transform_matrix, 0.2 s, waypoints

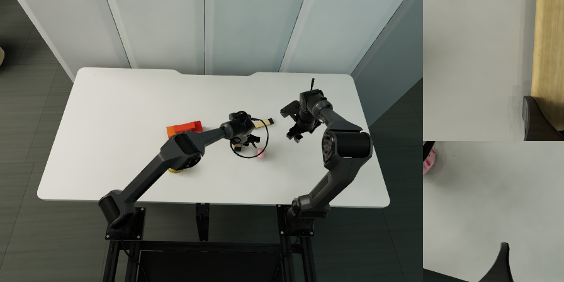R 297 -357 143, -6 -21 -98, 53 -83 15, 60. L 328 -121 21, 16 -2 -99, -16 -99 -1, 28. Camera -189 25 1021, 47 -3 -88, -2 -100 2
right matrix: 0.845 0.531 -0.058 0.297 0.509 -0.834 -0.214 -0.357 -0.162 0.151 -0.975 0.143; gripper: 0.060
left matrix: 0.974 -0.157 0.160 0.328 -0.157 -0.988 -0.016 -0.121 0.161 -0.010 -0.987 0.021; gripper: 0.028

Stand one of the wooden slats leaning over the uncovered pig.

right matrix: 0.845 0.531 -0.058 0.296 0.509 -0.833 -0.214 -0.357 -0.162 0.151 -0.975 0.143; gripper: 0.059
left matrix: 0.974 -0.159 0.162 0.328 -0.157 -0.987 -0.025 -0.122 0.164 -0.001 -0.987 0.060; gripper: 0.016
